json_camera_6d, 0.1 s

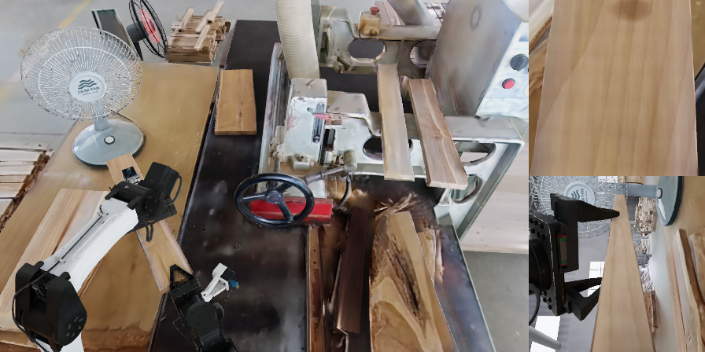R -210 228 902, -52 -63 58, 0 68 74, 22. L -318 100 1000, -37 16 92, 85 -35 40, 95. Camera 1019, 0 -69 -73
{"right": {"position": [-0.210, 0.228, 0.902], "rotation": [0.856, -0.380, 0.352, -0.002, 0.677, 0.736], "gripper": 0.022}, "left": {"position": [-0.318, 0.100, 1.000], "rotation": [-0.385, -0.923, 0.008, 0.846, -0.349, 0.403], "gripper": 0.095}}

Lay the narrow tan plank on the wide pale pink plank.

{"right": {"position": [-0.210, 0.217, 0.888], "rotation": [0.855, -0.378, 0.356, -0.041, 0.635, 0.772], "gripper": 0.000}, "left": {"position": [-0.321, 0.099, 1.007], "rotation": [-0.388, -0.921, 0.007, 0.857, -0.358, 0.371], "gripper": 0.095}}
